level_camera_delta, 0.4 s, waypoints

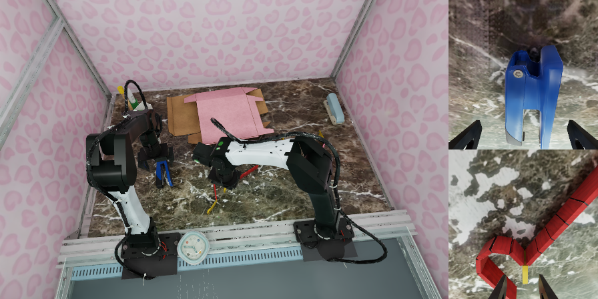R -19 828 349, -1 100 0, 93 1 -38, 34. L -276 828 431, 4 98 -20, 97 1 24, 87. Camera 869, -2 85 52, 100 3 0

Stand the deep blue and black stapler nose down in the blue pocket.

R501520499500500500499 L500518508503500499501
